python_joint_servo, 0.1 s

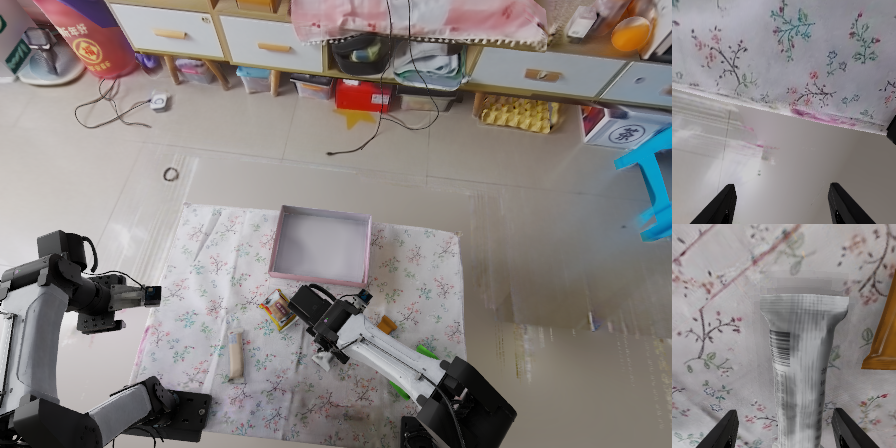R joints 56 103 66 -51 1 90, 181 -46 36, 4 2 -100, -56 -83 -4, 64. L joints 29 76 59 -74 0 105, 180 410 124, -1 0 -100, -97 -24 0, 62. Camera 70 -48 920, 41 3 -91, 10 -99 2
right.servo_j([0.979, 1.801, 1.152, -0.885, 0.019, 1.572])
right.gripper.move(0.064)
left.servo_j([0.504, 1.323, 1.035, -1.288, -0.004, 1.825])
left.gripper.move(0.062)

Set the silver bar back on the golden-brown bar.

right.servo_j([0.970, 1.806, 1.177, -0.949, 0.000, 1.564])
left.gripper.move(0.063)
